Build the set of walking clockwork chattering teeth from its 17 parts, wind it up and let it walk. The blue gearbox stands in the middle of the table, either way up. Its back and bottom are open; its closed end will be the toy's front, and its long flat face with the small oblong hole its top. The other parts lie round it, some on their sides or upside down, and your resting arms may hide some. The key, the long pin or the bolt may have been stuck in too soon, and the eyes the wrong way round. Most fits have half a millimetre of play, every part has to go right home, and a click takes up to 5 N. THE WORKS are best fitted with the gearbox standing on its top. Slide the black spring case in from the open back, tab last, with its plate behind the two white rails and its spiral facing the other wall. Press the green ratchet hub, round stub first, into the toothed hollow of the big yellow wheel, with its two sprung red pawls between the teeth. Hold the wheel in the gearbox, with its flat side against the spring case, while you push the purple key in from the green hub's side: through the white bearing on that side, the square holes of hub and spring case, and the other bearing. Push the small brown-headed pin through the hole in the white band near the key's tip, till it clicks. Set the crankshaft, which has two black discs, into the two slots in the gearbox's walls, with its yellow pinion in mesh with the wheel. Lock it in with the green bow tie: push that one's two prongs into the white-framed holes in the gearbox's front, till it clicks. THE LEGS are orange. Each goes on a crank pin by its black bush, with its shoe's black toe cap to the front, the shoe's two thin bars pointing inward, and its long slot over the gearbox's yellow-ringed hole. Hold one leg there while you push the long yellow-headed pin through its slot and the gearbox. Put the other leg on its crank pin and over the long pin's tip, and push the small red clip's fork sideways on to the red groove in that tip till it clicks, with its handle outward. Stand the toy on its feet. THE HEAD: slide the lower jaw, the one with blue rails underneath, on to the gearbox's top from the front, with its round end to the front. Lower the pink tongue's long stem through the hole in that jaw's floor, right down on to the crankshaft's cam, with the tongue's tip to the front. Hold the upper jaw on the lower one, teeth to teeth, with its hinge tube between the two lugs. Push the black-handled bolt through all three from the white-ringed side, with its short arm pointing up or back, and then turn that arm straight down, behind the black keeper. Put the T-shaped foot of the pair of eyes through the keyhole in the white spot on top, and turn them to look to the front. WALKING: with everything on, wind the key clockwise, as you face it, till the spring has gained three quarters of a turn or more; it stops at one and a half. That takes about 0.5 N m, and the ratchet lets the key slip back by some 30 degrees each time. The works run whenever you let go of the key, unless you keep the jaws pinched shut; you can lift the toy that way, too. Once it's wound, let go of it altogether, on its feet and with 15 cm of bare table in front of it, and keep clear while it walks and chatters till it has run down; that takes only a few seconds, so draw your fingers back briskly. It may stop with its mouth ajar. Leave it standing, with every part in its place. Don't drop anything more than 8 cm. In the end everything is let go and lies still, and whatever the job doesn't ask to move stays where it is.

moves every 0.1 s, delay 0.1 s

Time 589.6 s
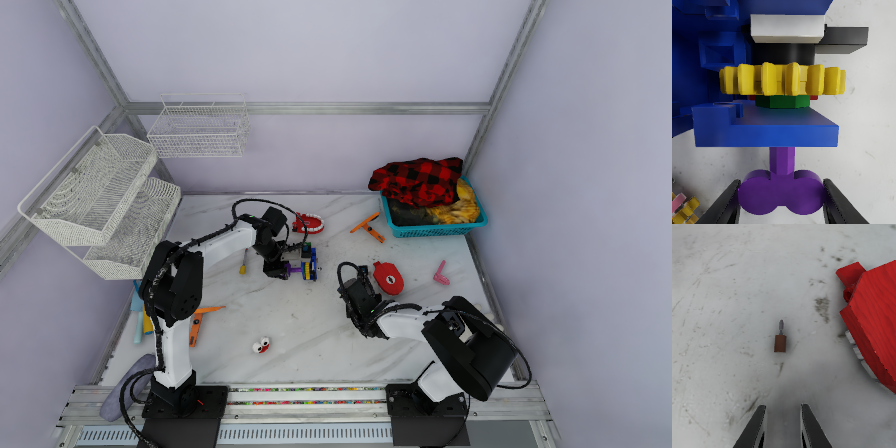C552 R521721347500576565600497504023 L462714366527596501505499400054

R497487514507504504500
R498489511506504503500
R498490510505504503500
R498491509504503503500
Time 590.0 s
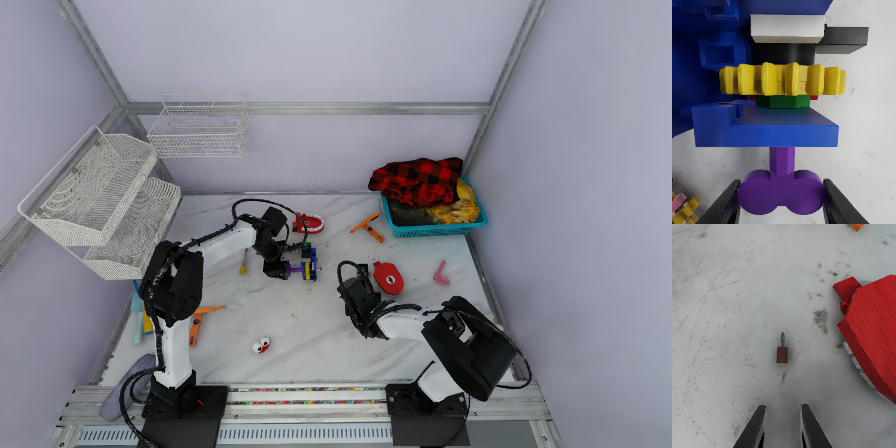C552 R520719349500573568600498502023 L462714366527596501505499400054

R498493507503502502500
R497494506502501502500
R497496504
R498497503
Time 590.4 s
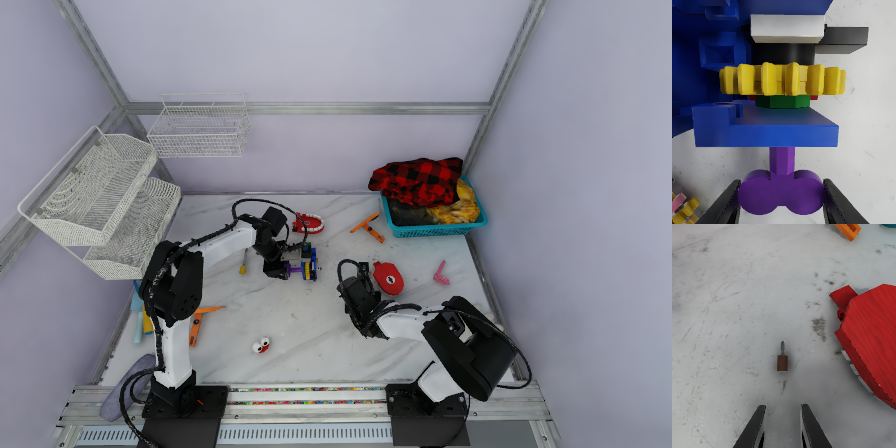C552 R520718351500572570600500500023 L462714366527596501505499400054

hold
hold
hold
R501506506500501500517
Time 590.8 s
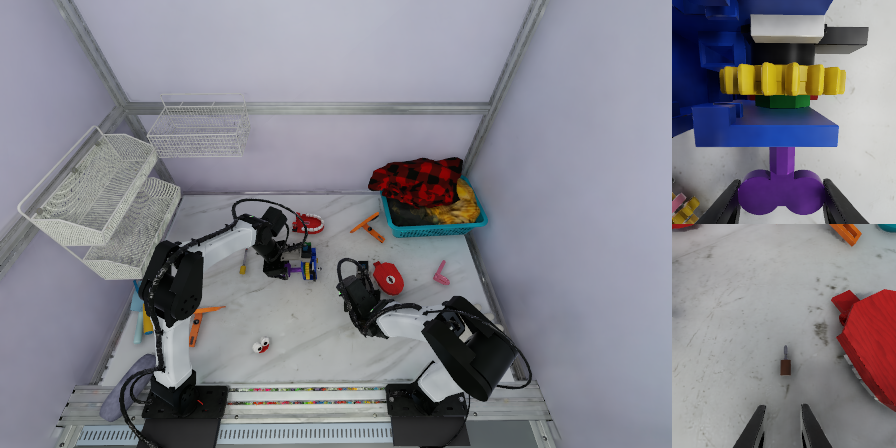C552 R519717351500571570600501500023 L462714366527596501505499400054

R501511512500501500517
R501512512499501499509
R499514511
R497511510
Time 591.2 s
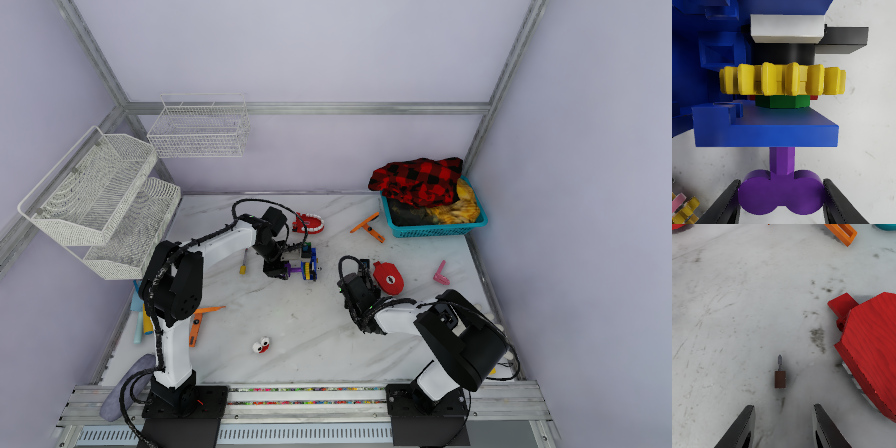C552 R520719354502571571600501497040 L462714366527596501505499400054

R497512510
R498513508
R497510504499497500500
R496509503499497500500
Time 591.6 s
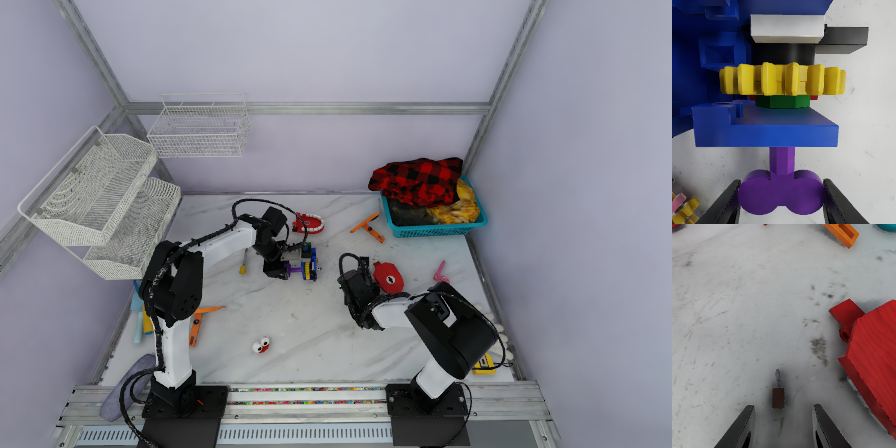C552 R521721358503570571600500495040 L462714366527596501505499400054

R496510503499497500500
R497513504498497500500
R497513504498497500500
R496510503498497500500
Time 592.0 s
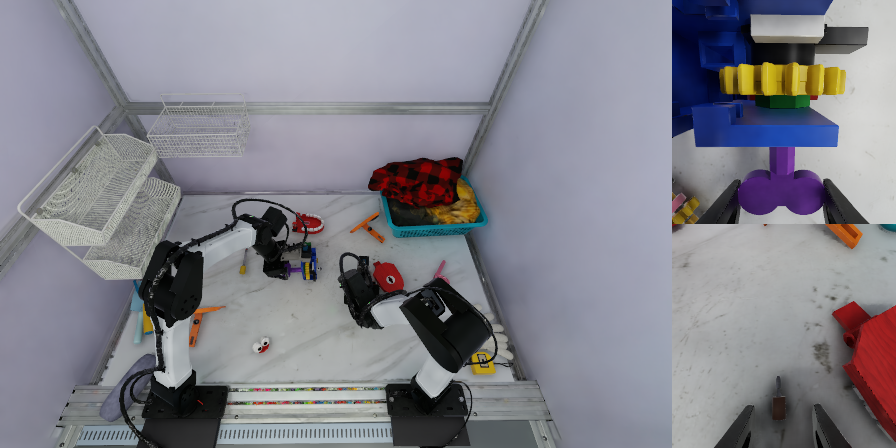C552 R521723359503570571600501495040 L462714366527596501505499400054

R496507501498497500500
R496506499498497500500
R497507498498497500500
R498508497497497499500
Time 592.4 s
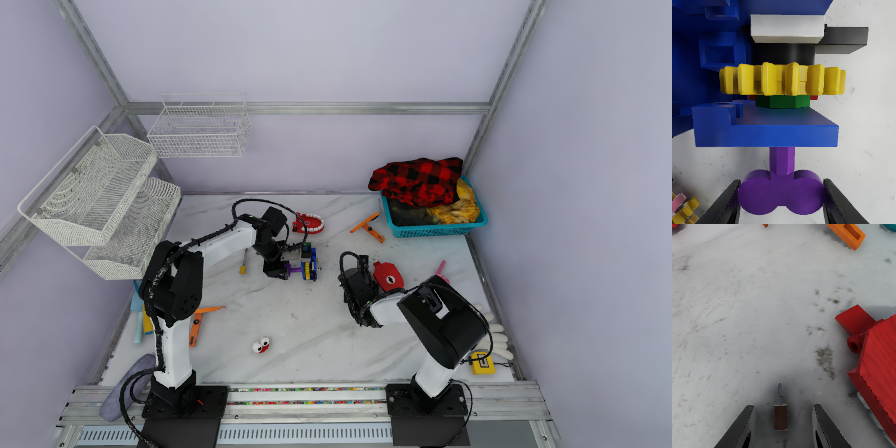C552 R520723360502569572600501495040 L462714366527596501505499400054

R498508497497497499500
R499507497497497499500
R499505498
R500503498
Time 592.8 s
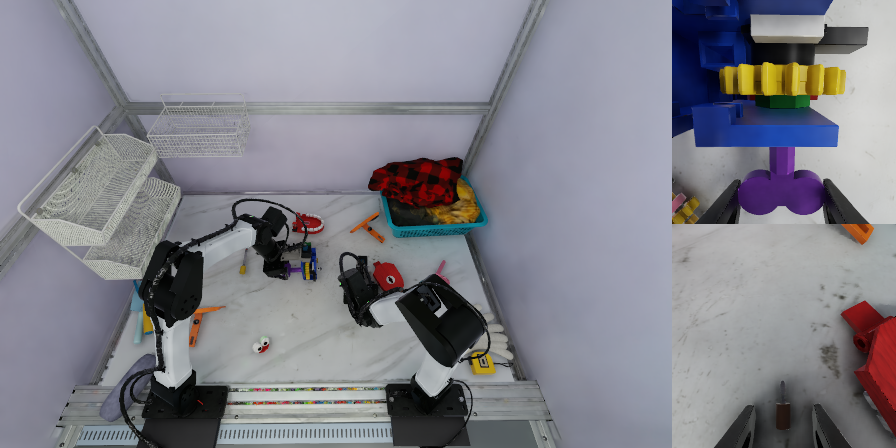C552 R520724360501571571600501497040 L462714366527596501505499400054

R500502499
R500502499
R501501499
R501502498
R501501498
R501501498
R501501498
R501502498
R501501498
R501501499
R501501499
R501501499
R501501498
R501501499
R501501499
R501501499
R501501499500500500461
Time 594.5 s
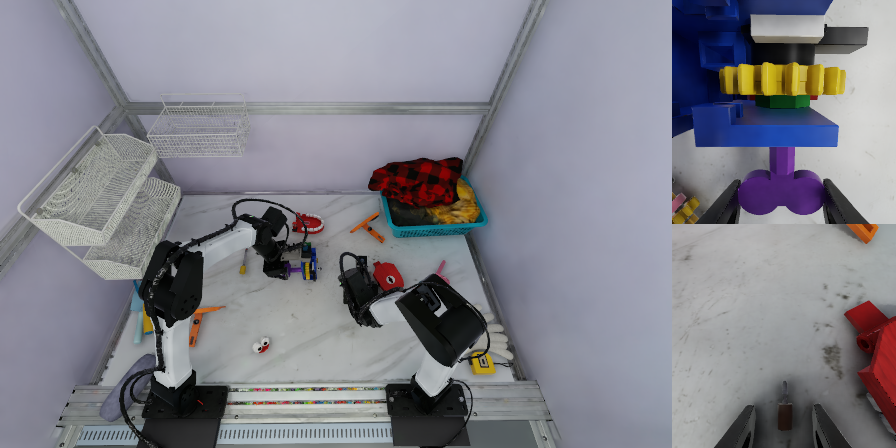C552 R520724360500571571600501498040 L462714366527596501505499400054

R501501499500500500461
R501501499500500499482
R501501499500501499493
R501501499500501500493
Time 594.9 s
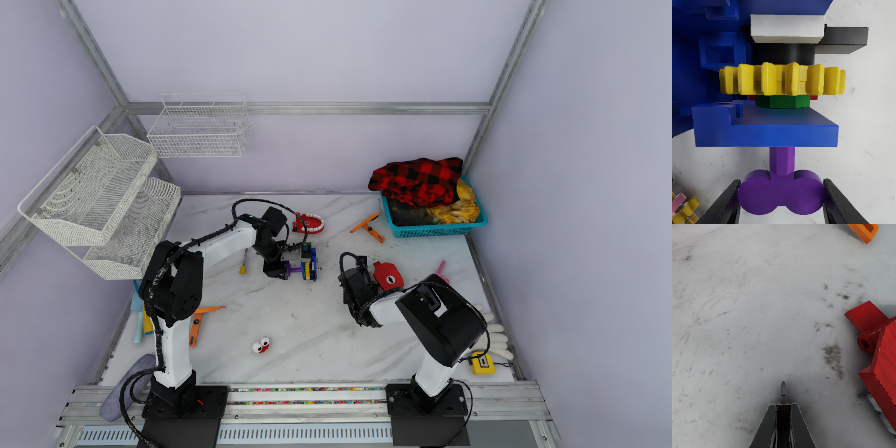C552 R520724360500571571600501498009 L462714366527596501505499400054

R502501499500501499493
R502501499
R502501499
R502501499
R502501499
R502501499
R501501499
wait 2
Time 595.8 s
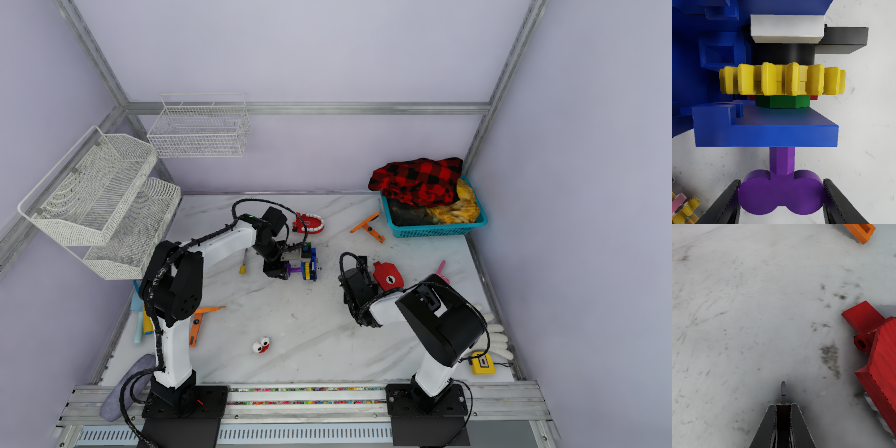C552 R520724360501571571600500498009 L462714366527596501505499400054

hold
hold
R500491499 L502500490500495501490
R500480499 L505500479500491500490
R498475499496501503493 L507500469500486500490
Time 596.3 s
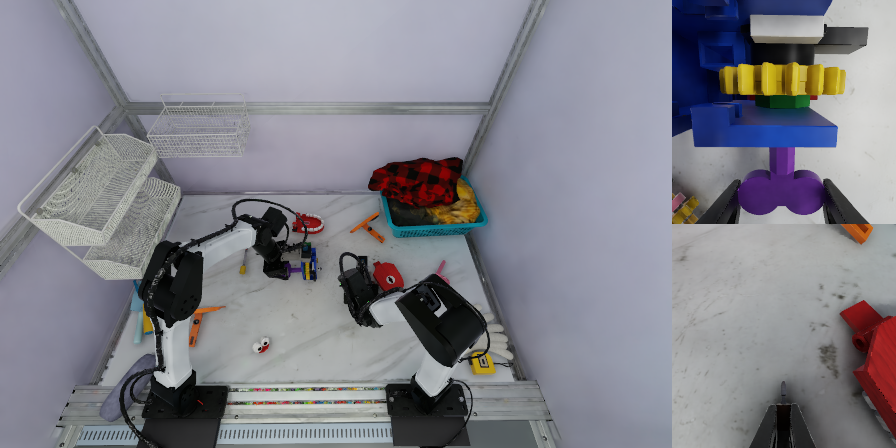C552 R521724360502571570600500497009 L462714365527596502507500400054

R493470501495503506493 L509501463499484500490
R485471505491506511493 L510501464499482500490
R482476504488508514493 L510501467499480500490
R482482499483510515493 L510501469500479500490
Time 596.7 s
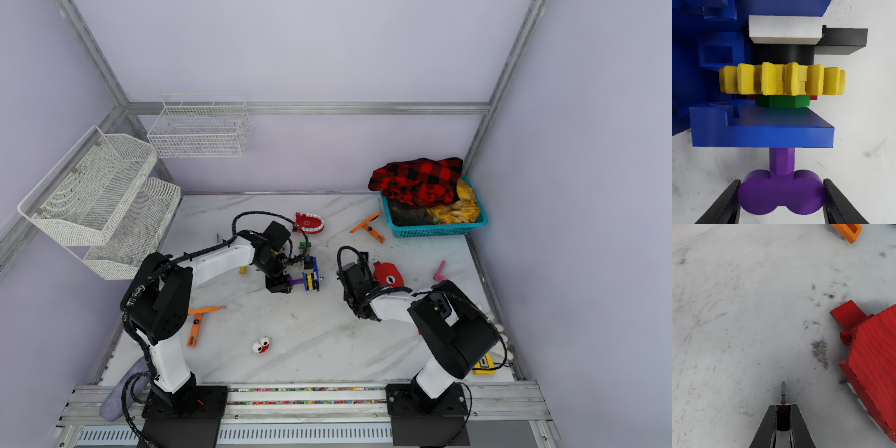C552 R520719359504576564600501493009 L464714353526596505520499402054

R483485496481511516493 L510501469500479500490
R484487494479512516493 L510501469500479499490
R485491493478512516493 L510501471500479499490
R485492491477512516493 L506501483500484499490
